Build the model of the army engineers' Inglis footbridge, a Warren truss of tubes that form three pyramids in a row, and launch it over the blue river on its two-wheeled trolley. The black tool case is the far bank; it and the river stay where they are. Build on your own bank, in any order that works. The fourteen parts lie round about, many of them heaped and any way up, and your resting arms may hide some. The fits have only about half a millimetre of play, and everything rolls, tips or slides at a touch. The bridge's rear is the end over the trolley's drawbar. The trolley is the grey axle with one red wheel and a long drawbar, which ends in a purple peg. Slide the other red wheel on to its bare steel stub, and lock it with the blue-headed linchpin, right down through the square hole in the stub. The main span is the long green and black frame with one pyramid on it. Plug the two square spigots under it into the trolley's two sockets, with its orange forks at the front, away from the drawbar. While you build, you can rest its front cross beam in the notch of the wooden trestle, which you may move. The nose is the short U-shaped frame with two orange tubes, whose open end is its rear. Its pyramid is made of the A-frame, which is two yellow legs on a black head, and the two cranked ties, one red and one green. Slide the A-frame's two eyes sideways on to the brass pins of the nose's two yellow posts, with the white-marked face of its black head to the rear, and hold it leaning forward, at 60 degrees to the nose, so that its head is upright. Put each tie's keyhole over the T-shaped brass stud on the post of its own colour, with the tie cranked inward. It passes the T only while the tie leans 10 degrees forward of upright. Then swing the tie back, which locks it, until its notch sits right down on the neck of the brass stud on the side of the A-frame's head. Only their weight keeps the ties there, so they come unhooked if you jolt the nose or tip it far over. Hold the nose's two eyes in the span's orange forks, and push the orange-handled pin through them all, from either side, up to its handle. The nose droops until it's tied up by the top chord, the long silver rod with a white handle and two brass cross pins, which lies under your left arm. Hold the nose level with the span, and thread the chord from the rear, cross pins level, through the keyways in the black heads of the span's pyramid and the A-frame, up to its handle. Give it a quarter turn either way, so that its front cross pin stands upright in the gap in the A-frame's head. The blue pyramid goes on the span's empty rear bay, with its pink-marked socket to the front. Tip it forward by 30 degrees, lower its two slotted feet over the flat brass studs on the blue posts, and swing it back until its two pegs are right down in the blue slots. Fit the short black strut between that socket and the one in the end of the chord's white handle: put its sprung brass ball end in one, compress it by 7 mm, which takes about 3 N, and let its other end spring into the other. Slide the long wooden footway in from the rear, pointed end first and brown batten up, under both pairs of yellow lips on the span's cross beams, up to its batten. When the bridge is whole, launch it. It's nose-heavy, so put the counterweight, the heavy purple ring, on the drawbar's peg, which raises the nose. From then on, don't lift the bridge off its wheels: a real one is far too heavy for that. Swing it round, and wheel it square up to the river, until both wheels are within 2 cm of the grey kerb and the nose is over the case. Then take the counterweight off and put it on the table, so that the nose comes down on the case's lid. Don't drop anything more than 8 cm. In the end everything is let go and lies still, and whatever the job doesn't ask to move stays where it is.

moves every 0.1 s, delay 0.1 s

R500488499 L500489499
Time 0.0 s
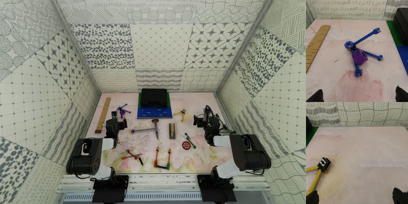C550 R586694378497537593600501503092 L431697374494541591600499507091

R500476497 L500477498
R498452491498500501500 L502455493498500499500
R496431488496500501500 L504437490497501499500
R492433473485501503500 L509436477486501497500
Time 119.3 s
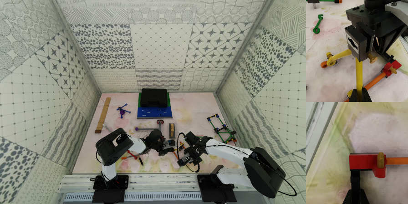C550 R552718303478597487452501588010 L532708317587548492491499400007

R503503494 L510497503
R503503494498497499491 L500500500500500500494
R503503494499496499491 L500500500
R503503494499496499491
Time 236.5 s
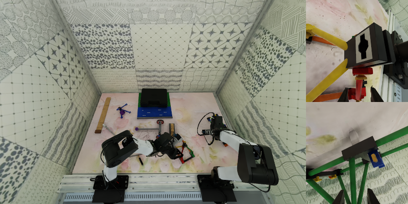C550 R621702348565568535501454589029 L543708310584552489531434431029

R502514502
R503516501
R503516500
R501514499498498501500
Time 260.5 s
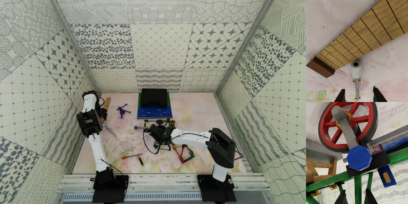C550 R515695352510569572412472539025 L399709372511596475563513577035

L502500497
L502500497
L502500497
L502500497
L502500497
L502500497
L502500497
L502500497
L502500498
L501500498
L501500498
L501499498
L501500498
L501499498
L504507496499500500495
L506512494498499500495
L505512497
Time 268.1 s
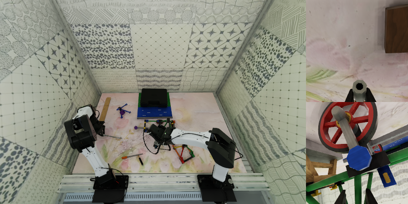C550 R515695352510569572412472539025 L405710344517597484504516599015

L498492482512451505490
L499492482511451504490
L499492481511451503490
L500493479510451502490
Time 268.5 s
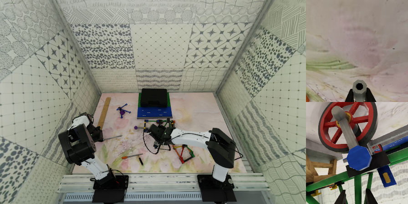C550 R515695352510569572412472539025 L406709333518598498458509590015

L500494477510451501490
L500498476509452500490
L500501475509454499490
L499507483508465500490
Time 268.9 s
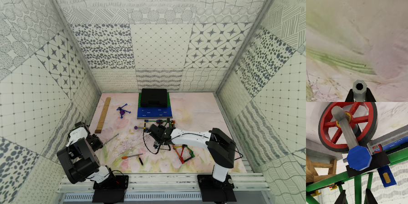C550 R515695352510569572412472539025 L408709322516598511422506562015

L498511491507476500490
L496512501506486501490
L494511506505492502490
L494506508505495503490
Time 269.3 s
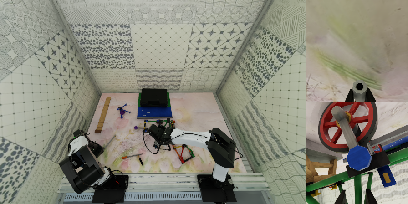C550 R515695352510569572412472539025 L409713318515598515412506547015

L495503507505497502490
L496501505504497502490
L497500504504498502490
L498500503503498501490
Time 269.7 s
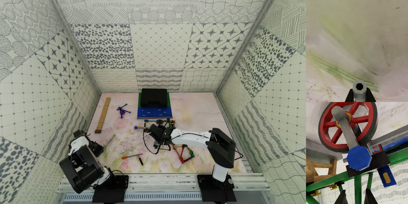C550 R515695352510569572412472539025 L408714319514598517411504546015

L498500503503498501490
L498499503503498501490
L498498503502499501490
L498498502
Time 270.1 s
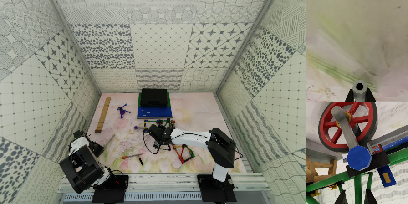C550 R515695352510569572412472539025 L408714319513597519411503545015

L499498501
hold
hold
hold
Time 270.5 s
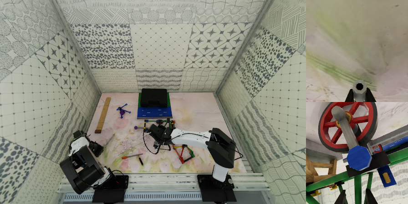C550 R515695352510569572412472539025 L408714320512597520411502545015

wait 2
L500503500
L500506500
L500508500500499500490
L500511499
L501513498
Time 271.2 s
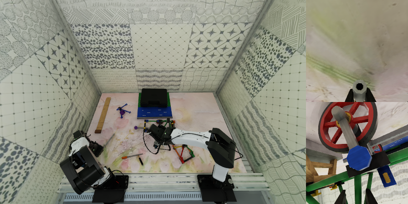C550 R515695352510569572412472539025 L407715320512597521410501544015

L501513498
L501510499
L500507499
L500505499
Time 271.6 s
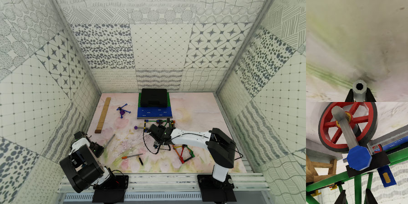C550 R515695352510569572412472539025 L407717320512597521410501544015

L501505498
L502505498
L502505498
L502505498
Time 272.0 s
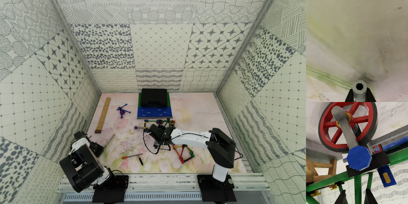C550 R515695352510569572412472539025 L407718320512597521410502544015

L502503498
hold
hold
L500500499499500500514
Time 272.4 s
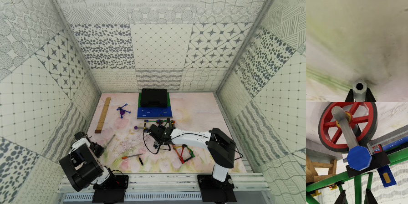C550 R515695352510569572412472539025 L408718320512597520410502544015

L500500499499500500512
L500500499499500500510
hold
hold
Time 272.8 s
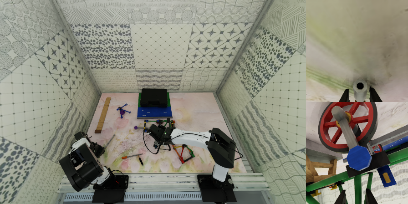C550 R515695352510569572412472539025 L408718320512597520410502544026

hold
hold
hold
hold
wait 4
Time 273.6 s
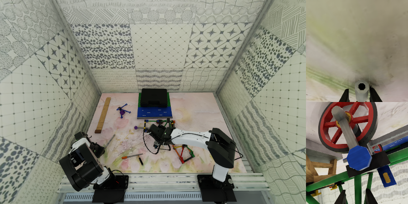C550 R515695352510569572412472539025 L408718319513597520410503544026

R497492494501500501500 L497489502501499501500
R494484489 L495479503502499502500
R496471483499503505500 L507471501502509502500
R499458481498507510500 L520466498502519503500
R516445489495517519500 L534476491500530501500
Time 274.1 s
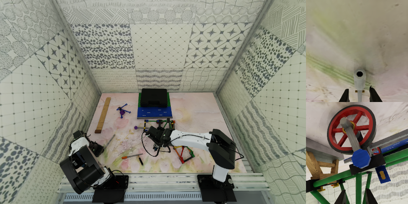C550 R513691347509570571412472539025 L409712320512597521412501548026

R532441495491525525500 L541487486497538499500
R547456486487530529500 L541495485497542499504
R556472476485532531500 L539496487498546499500
R557491462484531532500 L536495489500547500505
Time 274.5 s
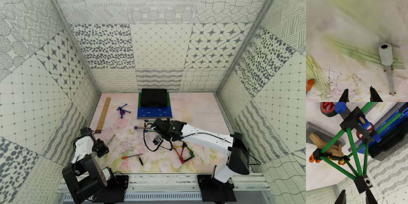C550 R524673345505577564436453561025 L422709317520597512438503578029

R555504455483531531500 L535496490501548499500
R548508457484528529500 L533495491502548499500
R543507462486526527500 L532495492503548499500
R532505471489520521500 L532494493503548498500
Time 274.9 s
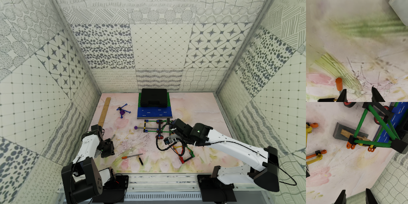C550 R542673331497585553469449580025 L433708314525597500481505598031

R523504478492515515500 L532493494503548498500
R510504488494509509500 L537492495503548498500
R503505495496506505500 L542493494503548498500
R500504499497504503500 L549492493502547498500
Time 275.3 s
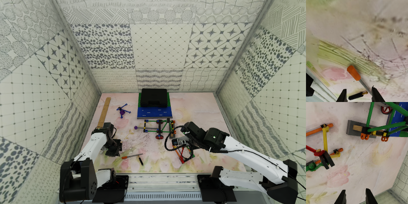C550 R547673326492587548484451586025 L446707312524596489532503595031

R500503501498503502500 L553492492502546498500
R500502501498503501500 L557493493502543498500
R500502501499503501500 L560495493502541498500
R500502501 L549500495502531498500
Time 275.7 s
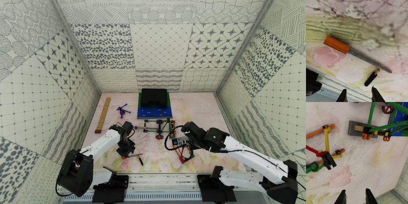C550 R547674325492588548486452586025 L465705308516596477574503567031

R499502501 L538505498503522498500
R499502501 L521508502503512497500
L513509504504507497500
L509506506504504497500
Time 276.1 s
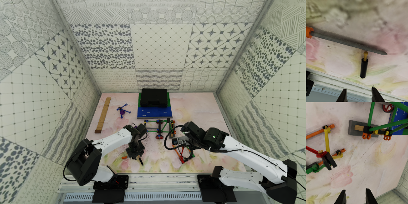C550 R547674325493588547487452587025 L473707306512596474585504553031

L507504505503503497500
L504503503502503498500
L502502502502503498500
L502502502502503498500
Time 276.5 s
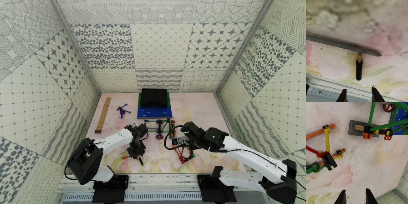C550 R547674325493588547487452587025 L474708307513596475585502552031

L502502502502502498500
L501502501
hold
hold
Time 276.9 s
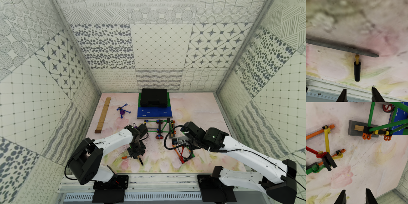C550 R547674326492588547487452587025 L474709307514596476586500551031

hold
hold
hold
L500507499
L500513498
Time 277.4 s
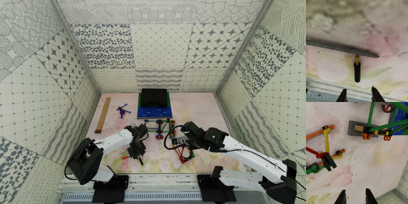C550 R547674326492588547487452587025 L474709307514596477586500550031

L501514498
L503514499
L504513500
L502514500
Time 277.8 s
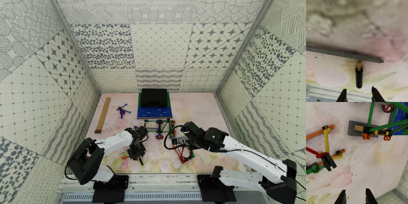C550 R547674326492588547487452587025 L474713306514596477587499549031

L502511500
L502510500
L502510500
L501512499
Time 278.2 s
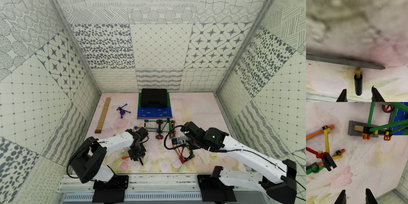C550 R547674326492588547487452587025 L475715306515596478587498549031

L501512499
L501509499
L502505500
L501503500
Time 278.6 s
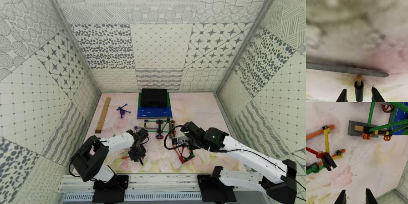C550 R547674326492588547487452587025 L475718306515596478587498549031

L500503500498498502500
L500503499498498502500
L500503499498498502500
hold
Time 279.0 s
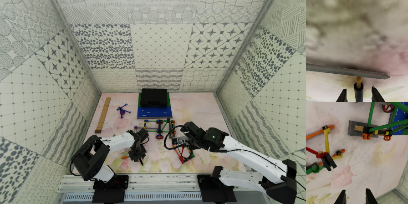C550 R547674326492588547487452587025 L475718305514596477587500549031

hold
hold
L501499502
L501499502
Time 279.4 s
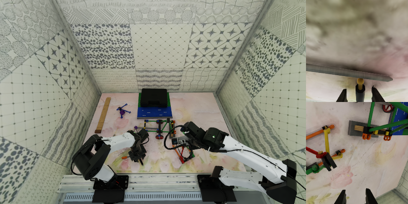C550 R547674326492588547487452587025 L475719305513596476586501550031

L501499502
L501499501
hold
hold
